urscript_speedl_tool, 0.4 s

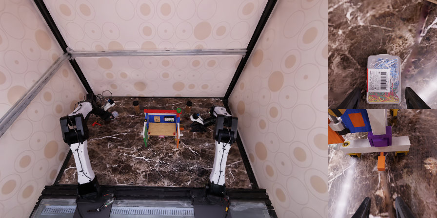R 190 852 535, -82 57 -3, 3 11 99, 36. L -424 849 653, 35 87 36, 74 -2 -67, 66. Camera 885, -1 77 64, 100 1 0

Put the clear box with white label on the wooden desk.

speedl(in_tool([0.000, 0.000, 0.000, 0.00, 0.00, 0.00]), a=5) # right
rq_move(162) # right
speedl(in_tool([0.000, 0.000, 0.029, 0.00, 0.00, 0.00]), a=5) # left
rq_move(74) # left
